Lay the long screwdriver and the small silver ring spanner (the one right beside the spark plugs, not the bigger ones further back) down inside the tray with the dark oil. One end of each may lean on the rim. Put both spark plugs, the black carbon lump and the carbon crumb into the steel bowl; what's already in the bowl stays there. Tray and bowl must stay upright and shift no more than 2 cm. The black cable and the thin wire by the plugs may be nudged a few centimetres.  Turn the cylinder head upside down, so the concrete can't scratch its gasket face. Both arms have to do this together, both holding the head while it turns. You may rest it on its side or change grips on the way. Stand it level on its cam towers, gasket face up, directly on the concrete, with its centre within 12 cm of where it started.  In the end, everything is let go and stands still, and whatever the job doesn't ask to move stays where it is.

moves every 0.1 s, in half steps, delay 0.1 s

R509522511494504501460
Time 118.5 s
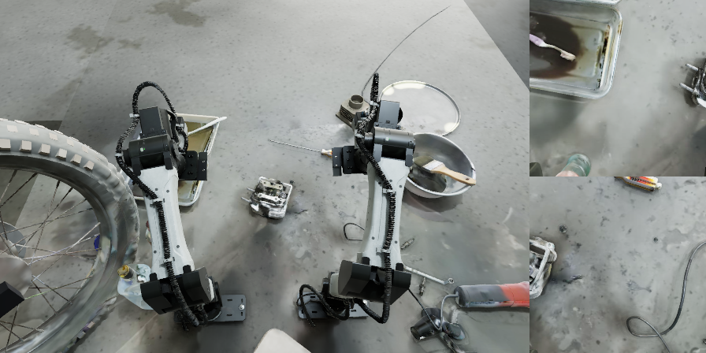C556 R554665372500588547600499501094 L444665370500588548600501499094

R518542523488510503460
R528566536482514503460
R537578545478520505477
R542578547479522502486
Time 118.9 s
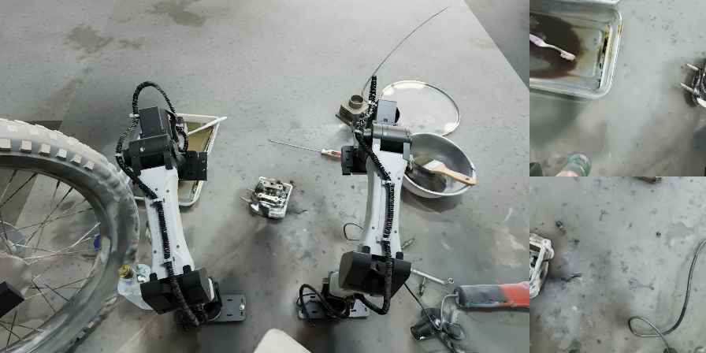C556 R555673375500592538600501498035 L444665370500588548600501499094

R535552535487518501500
R536552533487518501500
R538556534485520500500
R543572538481522502500
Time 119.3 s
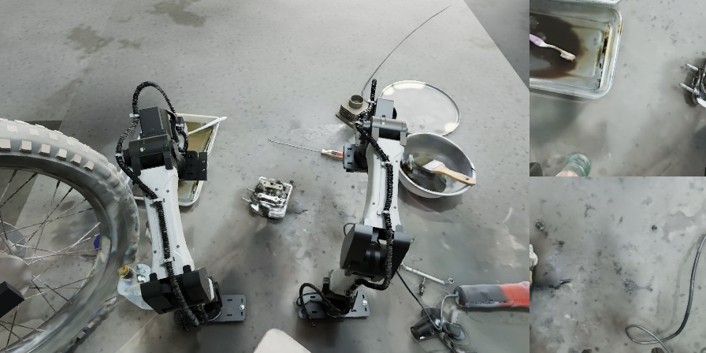C556 R560682381501595531600502490033 L444665370500588548600501499094

R536560533483518501500
R536556533485518500500
R538556532485518500500
R543564540483520501500
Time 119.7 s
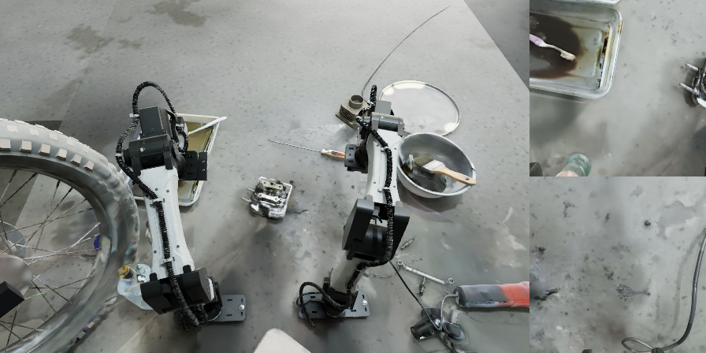C556 R564694386501598520599503483033 L444665370500588548600501499094

R538548534487516499500
R537546534488516498500
R535548535488516498500
R540560542487518499500
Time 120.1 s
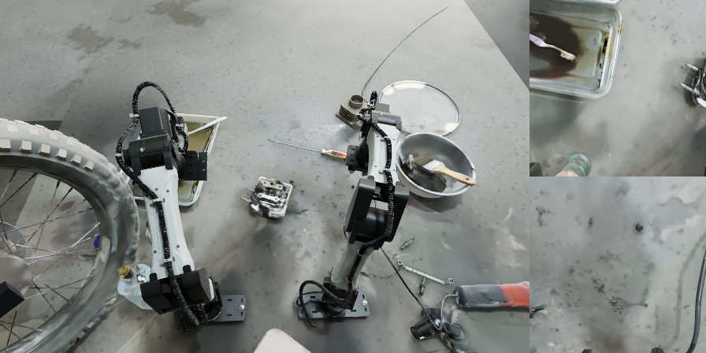C556 R568703391500599511597502477033 L444665370500588548600501499094

R533552531487516499500
R528554525490512498500
R522548521497508497500
R520548522500506496500
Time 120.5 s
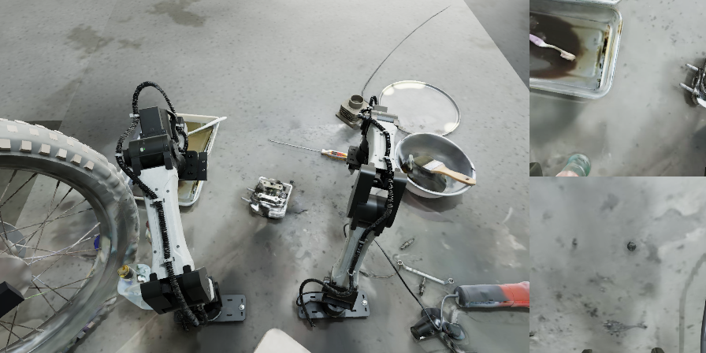C556 R571712396500600506596502472033 L444665370500588548600501499094

R519552518
R517554510495504498500
R514542503493504499500
R513538499493504499500
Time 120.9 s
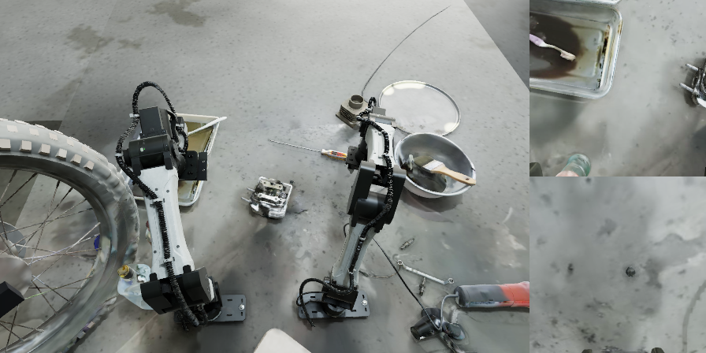C556 R573717400501600509596501472033 L444665370500588548600501499094

R511534495493504499500
R510536493493504499500
R509540492491504499500
R509540490491504499500
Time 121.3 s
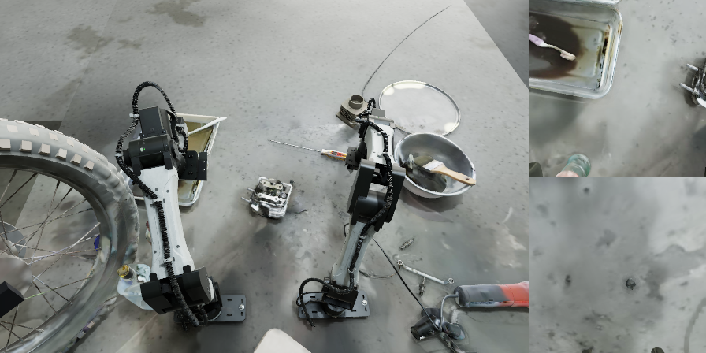C556 R573720402502600509596501472033 L444665370500588548600501499094

R509540492491504499500
R509536492491504499500
R509530490491504499500
R508524488491504499500
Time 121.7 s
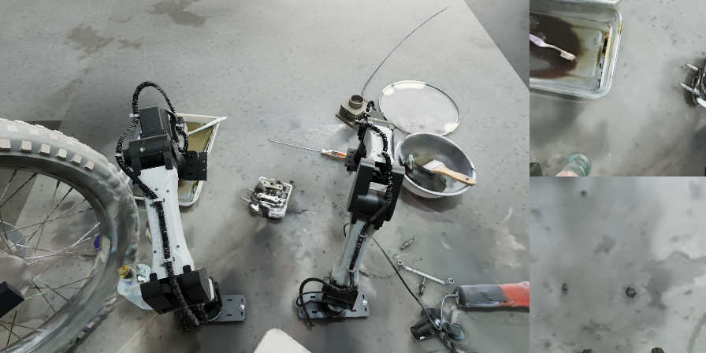C556 R573723402502600509596501472033 L444665370500588548600501499094

R506522484491504499500
R506522484491504499500
R506520484491504499500
R506518484491504499500
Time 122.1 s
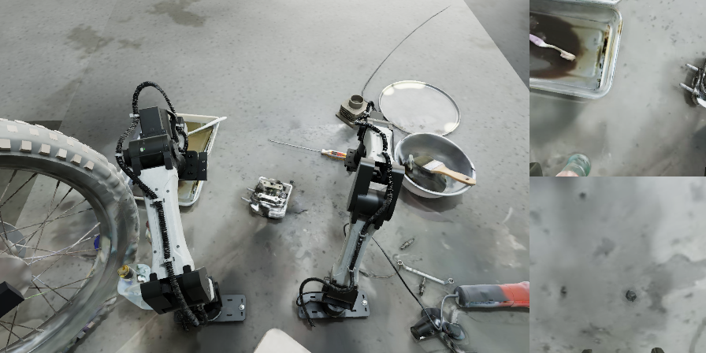C556 R573723403502600510596501472033 L444665370500588548600501499094

R506518484492504501500
R506518484492504501500
R506518484492504501500
R506518484491504499500
R506518484491504499500
R504516485492504501500
R505516487492504501500
R505516487492502501500
R503516488492502501500
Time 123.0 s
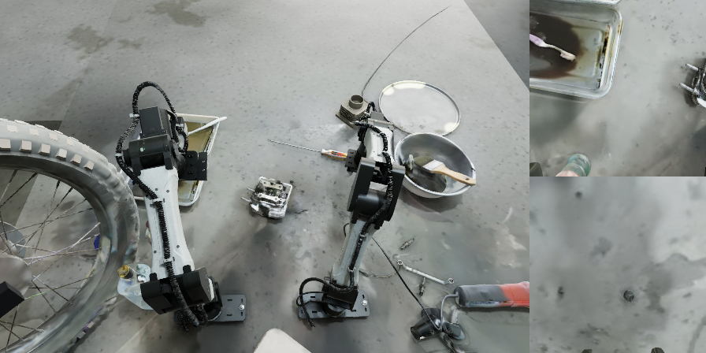C556 R574724402502600509596501471033 L444665370500588548600501499094

R503514488492502501500
R502514488492502501500
R502512488492502501500
R502512488494502501500
R502510488494502501500
R502510488494502501500
R502510488494502501500
R502510488494502501500
R502510488494502501500
R502510488494502501500
R502510490494502501500
R503508492
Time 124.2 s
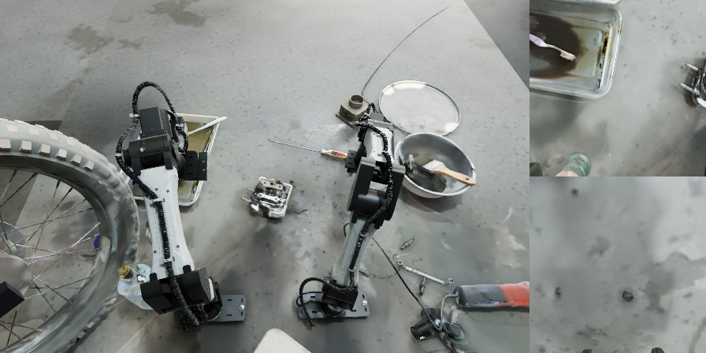C556 R574725402502600508596501470033 L444665370500588548600501499094

R501504493
R500500496
R500500496
R500500496
R498500496
R500498496
R500500496
R498500496
R498498496
R498500496
R498500496
R499522492497498499500
R500544489497496499500
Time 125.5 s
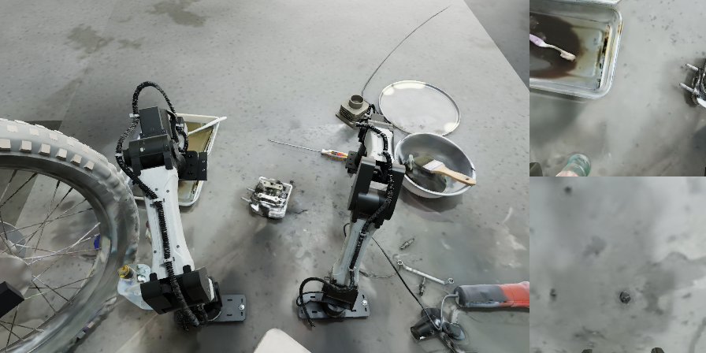C556 R574726401502600507595500470033 L444665370500588548600501499094

R502562488497494499500
R506566498504492498500
R509552511507492497500
R510540518509492496500
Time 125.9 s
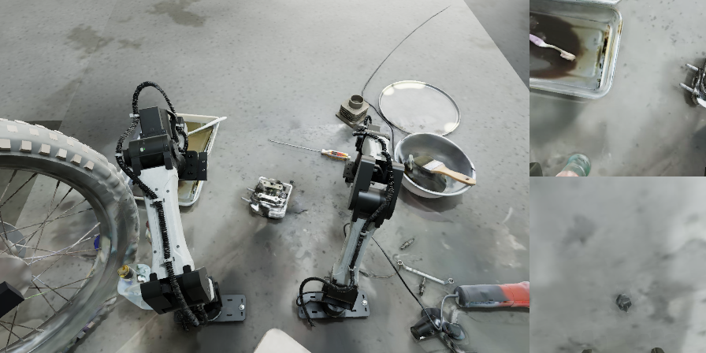C556 R574736397500600502595500470033 L444665370500588548600501499094

R508528523509492496500
R507526521507494497500
R504530515506494498500
R503532512506494498500
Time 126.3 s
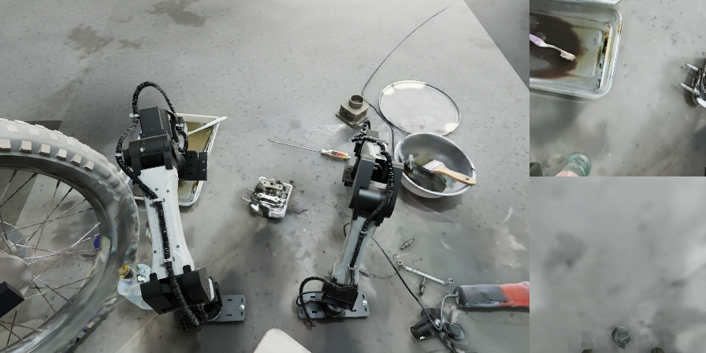C556 R574741398501600503596500471033 L444665370500588548600501499094

R502534510504494498500
R502534510504494498500
R502534510504494498500
R502534510504494498500
R502532510504494498500
R502532510504494498468
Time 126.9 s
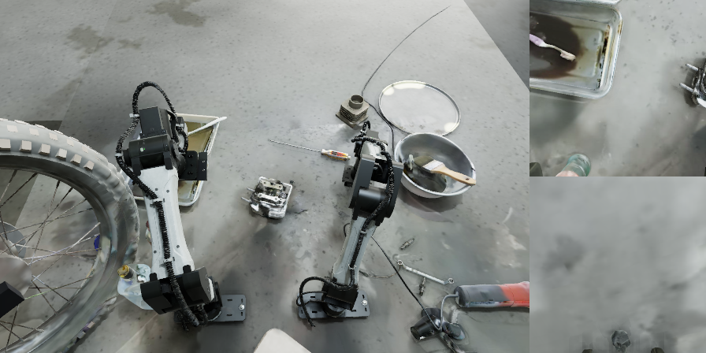C556 R574741398501600504596500471033 L444665370500588548600501499094

R502534510504494498468
R501528508504494498486
R500500500500500500500
R500500500
